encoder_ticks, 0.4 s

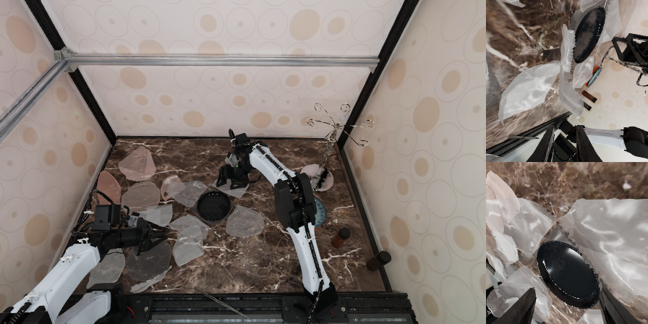R joints 26 135 118 -60 -32 19, 418 -9 81, -7 56 -83, 15 -81 -56, 60. L joints 2 56 25 -31 51 -56, 204 180 114, 33 -77 -55, 54 -33 77, 25. Camera -114 -64 893, 63 -2 -78, 0 -100 2
2340,3589,3387,1360,1684,2265,60,2075,2689,2335,1701,2630,1408,25

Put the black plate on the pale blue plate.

2313,3544,3332,1288,1705,2145,50,2078,2684,2335,1674,2632,1429,26
